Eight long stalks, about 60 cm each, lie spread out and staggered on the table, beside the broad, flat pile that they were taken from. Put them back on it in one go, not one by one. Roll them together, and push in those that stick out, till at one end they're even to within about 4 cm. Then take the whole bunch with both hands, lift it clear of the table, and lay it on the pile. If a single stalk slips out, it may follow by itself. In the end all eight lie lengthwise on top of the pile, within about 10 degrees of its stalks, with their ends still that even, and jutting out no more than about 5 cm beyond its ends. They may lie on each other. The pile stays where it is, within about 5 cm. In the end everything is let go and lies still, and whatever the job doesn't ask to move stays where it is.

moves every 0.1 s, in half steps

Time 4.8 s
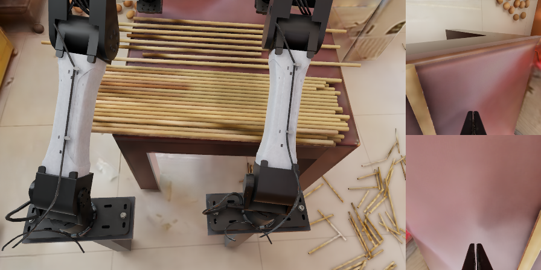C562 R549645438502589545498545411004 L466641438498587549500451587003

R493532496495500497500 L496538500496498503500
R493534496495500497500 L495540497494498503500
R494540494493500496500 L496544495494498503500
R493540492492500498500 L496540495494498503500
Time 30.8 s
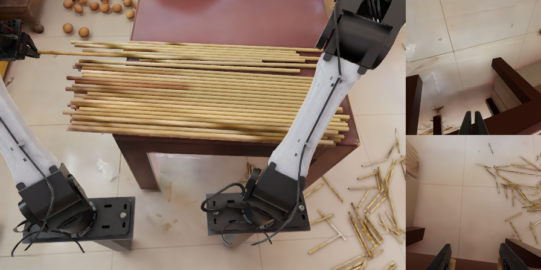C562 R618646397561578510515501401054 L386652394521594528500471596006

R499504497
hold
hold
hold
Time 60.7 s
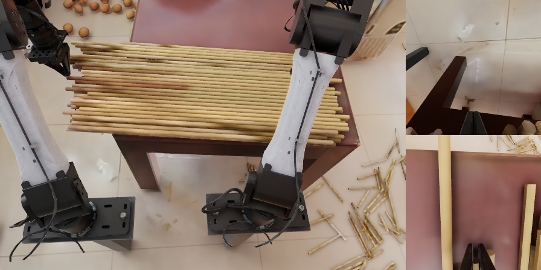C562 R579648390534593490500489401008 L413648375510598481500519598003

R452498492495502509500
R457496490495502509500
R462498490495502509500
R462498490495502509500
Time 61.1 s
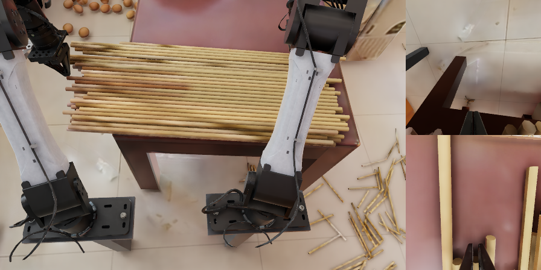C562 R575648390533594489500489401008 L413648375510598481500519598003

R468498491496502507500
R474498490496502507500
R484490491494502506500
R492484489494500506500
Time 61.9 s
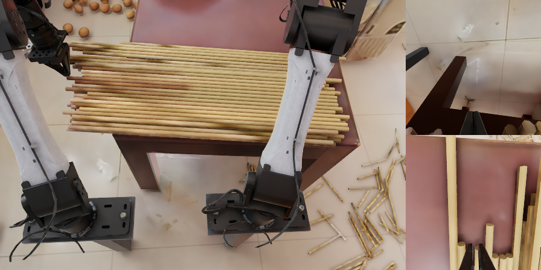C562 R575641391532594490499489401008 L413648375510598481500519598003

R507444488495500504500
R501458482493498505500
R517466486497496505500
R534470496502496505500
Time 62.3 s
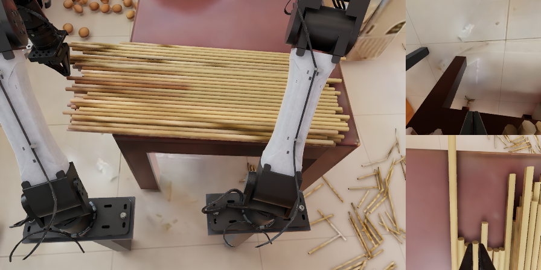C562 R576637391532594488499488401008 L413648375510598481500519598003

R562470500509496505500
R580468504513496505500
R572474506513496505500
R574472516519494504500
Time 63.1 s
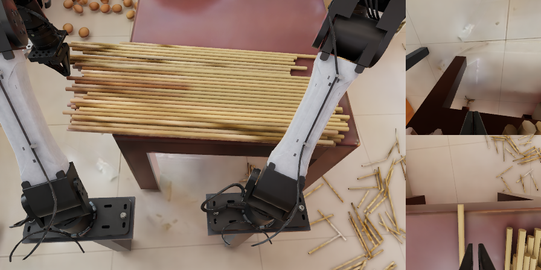C562 R600632391530595500498501400008 L413648375510598481500519598003

R568508522516494504500
R570524523516494504500
R570534526517494503500
R550528526514494503500
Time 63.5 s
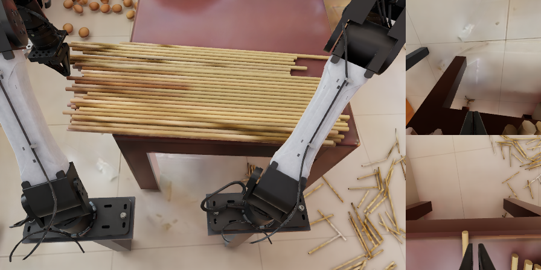C562 R611636392529596505497506400008 L413648375510598481500519598003

R544534527515494502500
R537540528518494501500
R525532525515494502500
R511544517511494501500
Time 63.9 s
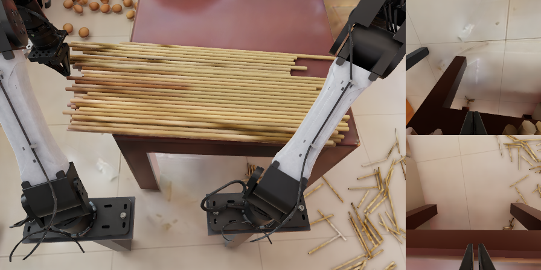C562 R616640393529595511498512401008 L413648375510598481500519598003

R506544510508496502500
R500548504507496504500
R494530510504498500500
R493514517505498496500
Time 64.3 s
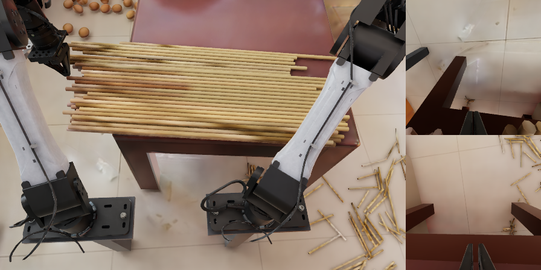C562 R615648393528595511498512401008 L413648375510598481500519598003

R495500518503498495500
R490500513
R484496512498498495500
R480498512497500494500
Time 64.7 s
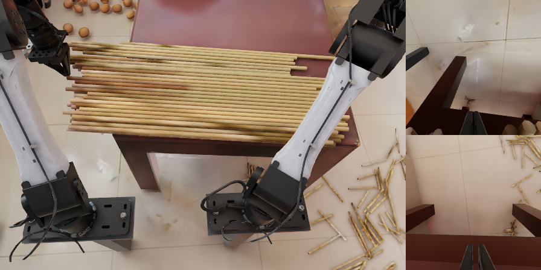C562 R615648394529595511499512401008 L413648375510598481500519598003

R483496511
R486494508
R488494505497502496500
R492494502
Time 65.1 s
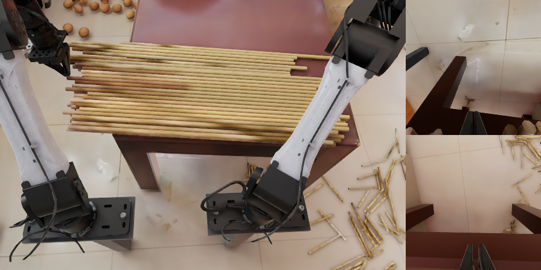C562 R613648395531595510500510401008 L413648375510598481500519598003

R492494502
R494494503
R495494502
R495494502
R495494502
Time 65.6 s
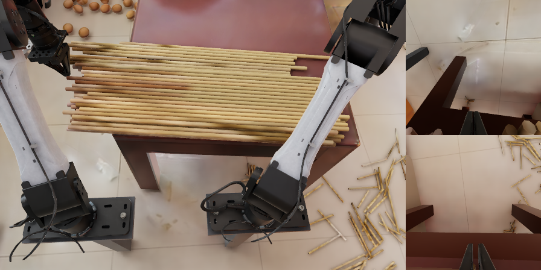C562 R612648395532594509499510401008 L413648375510598481500519598003

R496494503
R496494503
R499494502
R501494503
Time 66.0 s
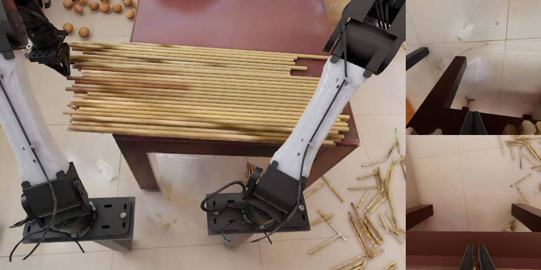C562 R612648395532594509499510400008 L413648375510598481500519598003

R503494504
R503494504
R503494504
R503494504
R503496504
R503496504
R503496504
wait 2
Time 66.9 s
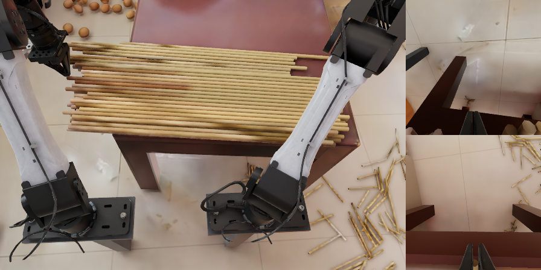C562 R612647395532594510499510401008 L413648375510598481500519598003

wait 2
R493502496497500498500
R489500496493502496500
R480500496491502495500
R474502497491502495500
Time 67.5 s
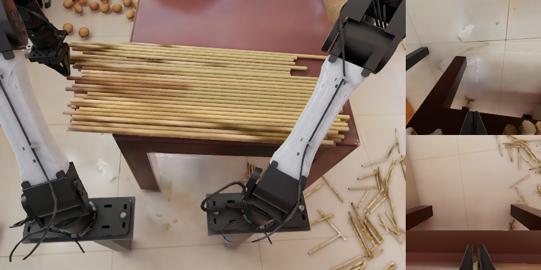C562 R610647396534594507499508400008 L413648375510598481500519598003

R470502497490502497500
R466502495489502496500
R461502492488502498500
R456502492488502498500
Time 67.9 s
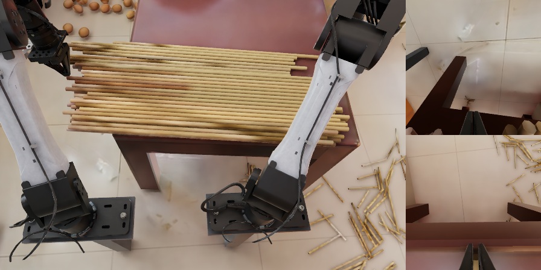C562 R605647396535593503500504400008 L413648375510598481500519598003

R452502492489502499500
R449502492489504499500
R447502489488504500500
R445502488488504500500
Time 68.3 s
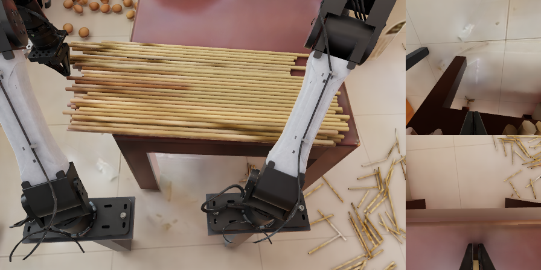C562 R597647397536593500501500400008 L413648375510598481500519598003

R446502486488504500500
R446502486488504500500
R447502484488504500500
R447502484490504501500
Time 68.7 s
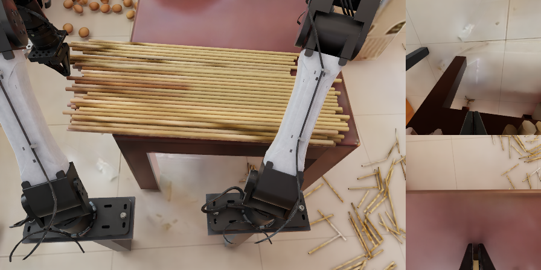C562 R588647398536593497501496400008 L413648375510598481500519598003

R449502485490504501500
R451502484490504501500
R452502483490504501500
R454502484492504502500
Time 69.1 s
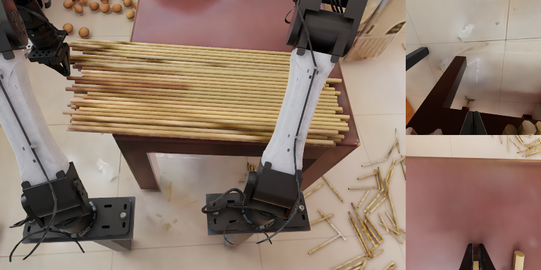C562 R581647398535593495501494400008 L413648375510598481500519598003

R458502486492504502500
R460502485492504502500
R466502483492504502500
R469502485494504503500
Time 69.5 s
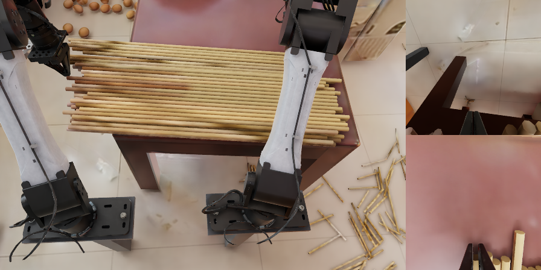C562 R575647398535593493500493400008 L413648375510598481500519598003

R475502488495502502500
R479502488495502502500
R484502487 L501500507503500499500
R489502487495502502500 L499502513505500498500
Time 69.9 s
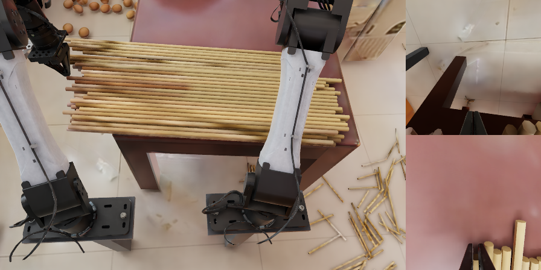C562 R572647398535593493500492400008 L413648375510598481500519598003

R503498486495502502500 L501502523510500499500
R515494485494500503500 L500504532514500499500
R535486487498500503500 L500504541519500499500
R550480489504500505500 L500504546521500500500
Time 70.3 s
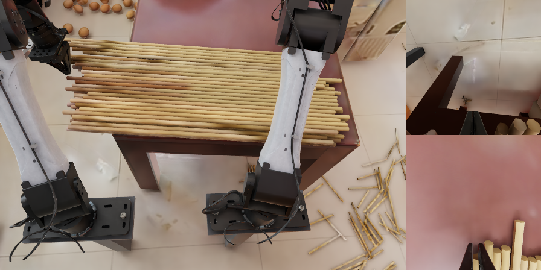C562 R573646398535593493500492400008 L413648377510598485500516599003

R564478483510500508500 L502504549521500500500
R567472482516498509500 L504504550521500500500
R559472473521496512500 L508502552521500500500
R548478472524494511500 L508502552523500499500
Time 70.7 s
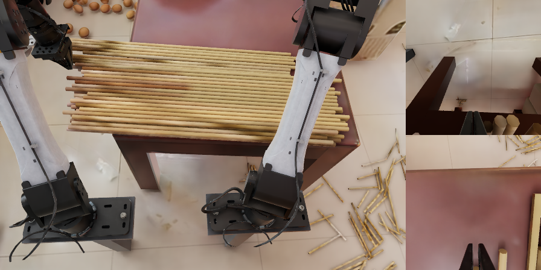C562 R584643393532595498497498400008 L414648382510599491500509600003

R528492465521494512500 L507502550521500500500
R517502470517494510500 L506502547521500500500
R504508480512494507500 L506502538516500500500
R497512489507494504500 L505502537516500500500
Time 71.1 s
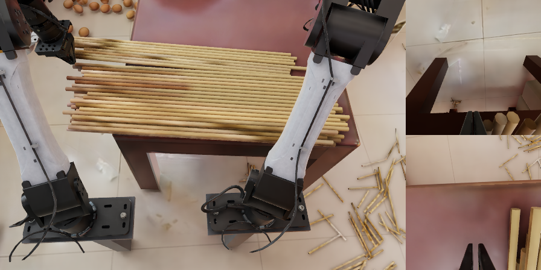C562 R587643387529596503497504400008 L415648386510600498501502600003

R492514493503496502500 L504502534514498499500
R494512494 L504502530513498498500
R490510494500496500500 L505500528512498500500
R487508495 L503500527512500500500
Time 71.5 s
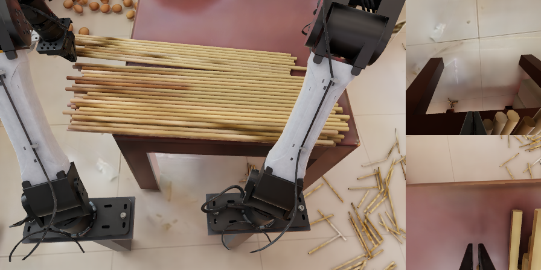C562 R587646387529596503498504400008 L415648388510600501500499600003

R484510496497496498500 L503500527512500500500
R485508494 L502500526512500500500
R487506495 L502500526512500500500
R489510491495500497500 L502500529512500500500
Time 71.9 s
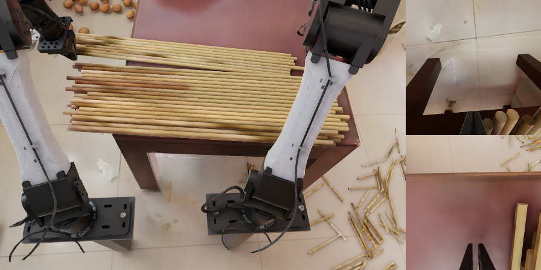C562 R585646387530595503500504400008 L415648389510599503500497600003

R492510489 L502500526512500500500
R494510490 L502500524510500499500
R495510488 L502500522509500500500
R498510487 L503502520507500499500
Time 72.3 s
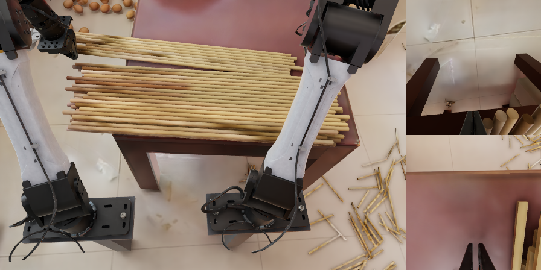C562 R584646387531595503500503400008 L415648390510599504500496600003

R498512487 L501502519507500499500
R496512486 L501500519507500499500
R497510489 L502500517507500499500
R498508492 L502498513
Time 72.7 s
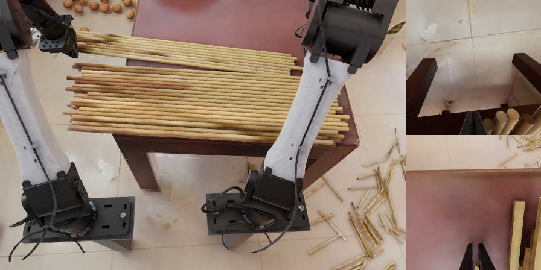C562 R584647386531595502499502400008 L415648392510599506500494600003

R499504497 L501498507
R499504497
hold
hold
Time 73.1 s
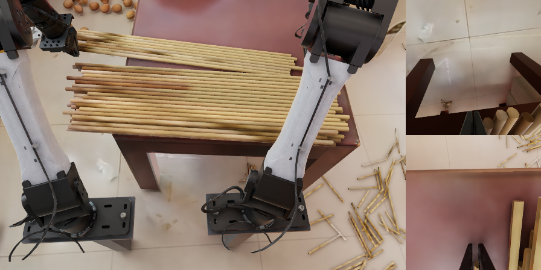C562 R584647386531595501499502400008 L415648393510599508500492600003

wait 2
R492502498498500503500
R487502495
R481502494495500504500
R473502494495500504500
R468500496495502504500
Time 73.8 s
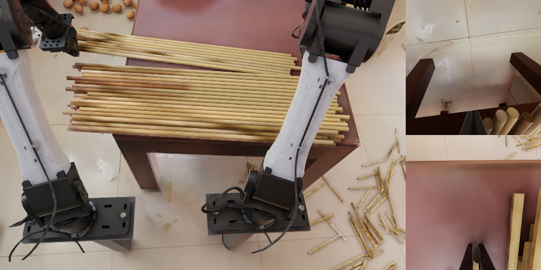C562 R582647386530595500500501400008 L415648393510599508500492600003

R463500496496502503500
R461500496495502502500
R462500495
R466498495
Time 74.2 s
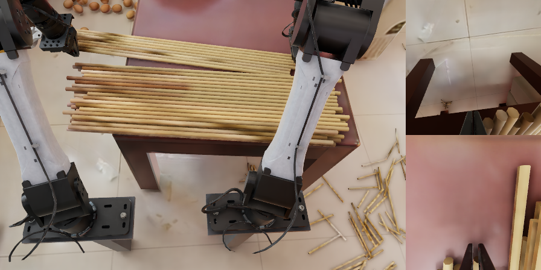C562 R575648386530595499500499400008 L415648393510599508500492600003

R472498493496502503500
R476498494 L499490490
R479498493 L499482481
R485498494 L499458477
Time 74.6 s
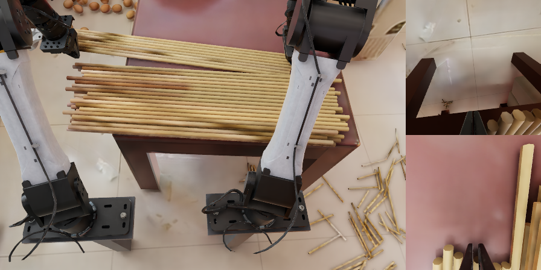C562 R571648387530595499500499400008 L416649391511599506500494600003

R490498492 L499430477499500502500
R502490492495500502500 L493402487
R508484493 L491388495
R515466494 L488398505508500502500
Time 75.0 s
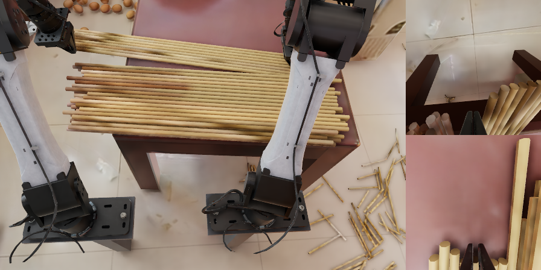C562 R571647386529596497500497400008 L416640390511599506500494600003

R522448498496500503500 L489414503506500501500
R519434504 L504438497500500504500
R519426504500500500500 L518452496496500507500
R513436498 L547456506496502511540
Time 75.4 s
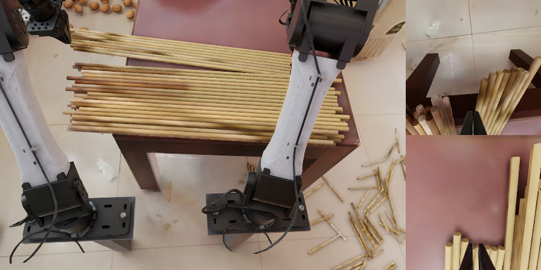C562 R572640388530596498499498400008 L416634390510599505500495600012

R507446492 L568458513494504515540
R508458490 L557460513497504514540
R491458495501502503500 L554466514498502515540
R474460497503504506500 L553476511495500518540
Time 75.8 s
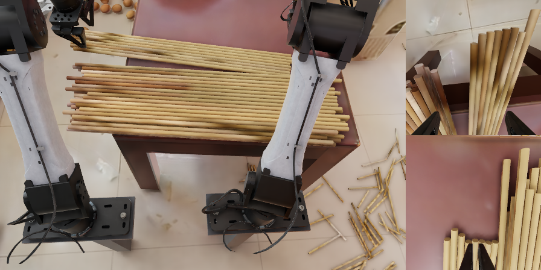C562 R572638387529596495499495400008 L428631393506600503506497600071

R476460498503504506500 L533480507494496515523
R451458505507506508540 L542484512494498515508
R428456510509506512540 L550500509491500516500
R427456512509506512540 L544512504488498514500
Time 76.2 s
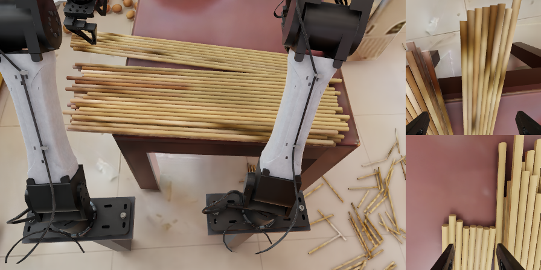C562 R567636386528596494497494400047 L436627396500600503506497600093

R417458513510508515540 L550516505487500516500
R417462513510510515539 L552516506489500516500
R426466509510510515519 L542512507489498516500
R419470510509510517504 L546520507492500514500
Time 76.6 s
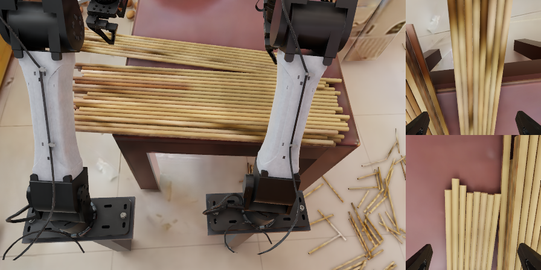C562 R554634389523597496496496400094 L446629398494600499509501600093

R414472511509512517500 L547526510493498512500
R424470513509512517500 L540528506494498510500
R417478513509512517500 L528532507495498509500
R415486512506512517500 L520536502495498509500
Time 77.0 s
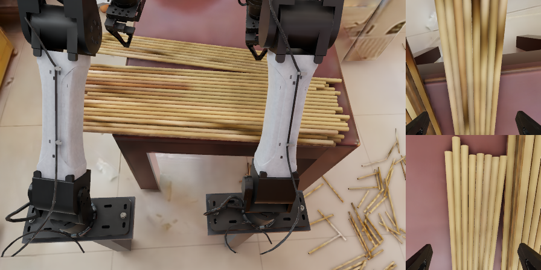C562 R541633391518598498493500400094 L456633400491600497511504599093

R423490510506510515500 L509532500496498507500
R422502512506508515500 L501534503497498505500
R427514512504508514500 L496534503499498506500
R433522513502508513500 L493538501497498505500
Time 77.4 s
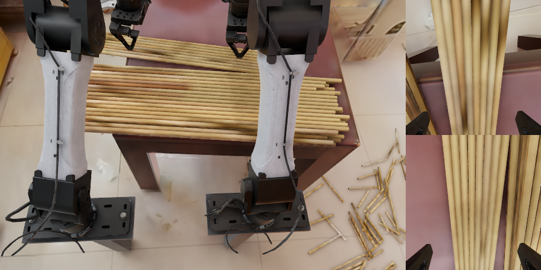C562 R529633392514599501491503400094 L457636400491599497510504599093

R453520510501506510500 L494532499497498505500
R464528507498504508500 L495526502
R474530506499504506500 L493524501
R476534502497502505500 L494524499
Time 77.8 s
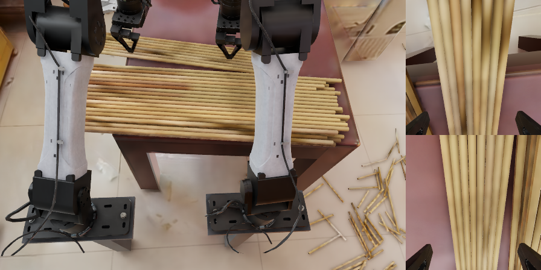C562 R525636393513599502489504401094 L457638400491599497510504599093

R475534500497500505500 L494524499
R480536498495500504500 L494520499
R488534498495500504500 L494518499
R492534498495502504500 L494518499
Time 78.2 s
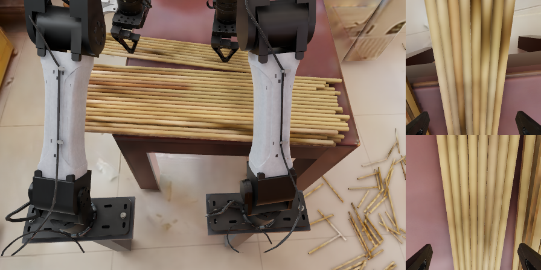C562 R522639393513599502489504401094 L457638400491600497510504599093

R495530497495502504500 L493518496497500505500
R495530497495502504500 L493518496497500505500
R495530497495500504500 L495516497
R495526497495500504500 L496510500
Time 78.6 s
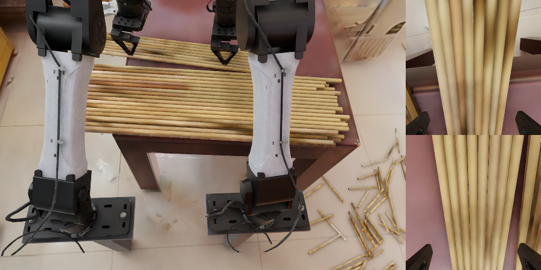C562 R522641393513599502489504401094 L456640400489599496509505599093

R495522497495500504500 L497504501
R495518497495500504500
R493516496495500504500 L502496501
R494516494494500506500 L502496501
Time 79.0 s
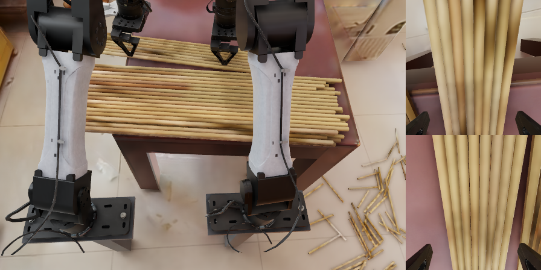C562 R522642393512599503489504401094 L456641400488599495509506599093

R494516494494500506500 L502496501
R497514494495500504500
R497508496
hold
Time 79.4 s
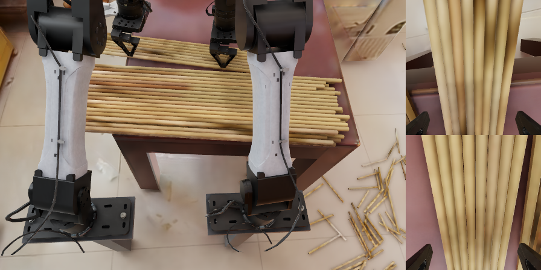C562 R522644392511599500489502401094 L456641400488599495509506599094

hold
hold
hold
hold
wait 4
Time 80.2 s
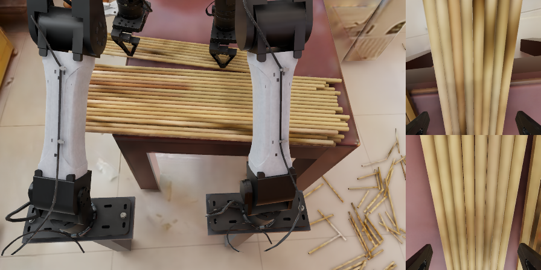C562 R521644392510599500489501401094 L456641400488599496509505599094

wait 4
R502502501 L501504498
R502506501 L500506500
R501514503 L500514500
R499520502 L500522500
R500520500 L500522500
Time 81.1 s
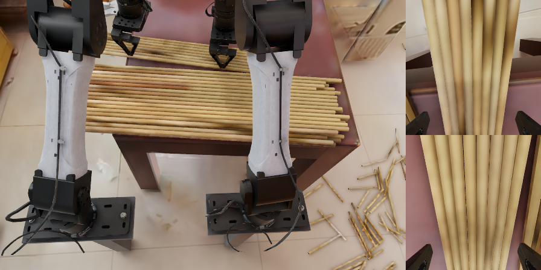C562 R521645393510599501489502401094 L456641400488599496509505599094

R501522498 L500528500
R502524497 L500532500
R502526497 L500534500
R502526497 L500536500
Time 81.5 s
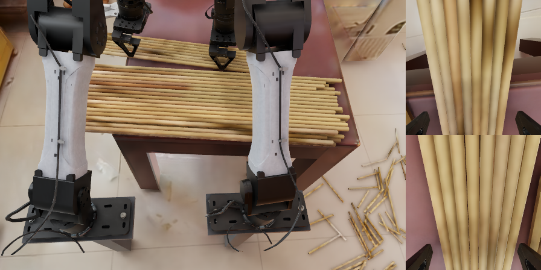C562 R521647393510599501489502401094 L456642401488599497509504599094

R500524496 L501536498
R501518494 L499532497
R501514494 L499528497
R503512495 L499524497
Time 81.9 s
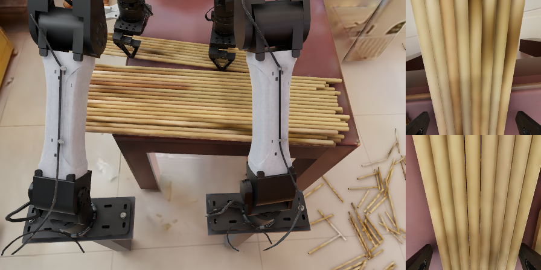C562 R521648393510599501489502401094 L456644401488599497509504599094

R503510495 L499524497
R503510495 L499524497
R501508494 L499520497
R501508494 L501512498
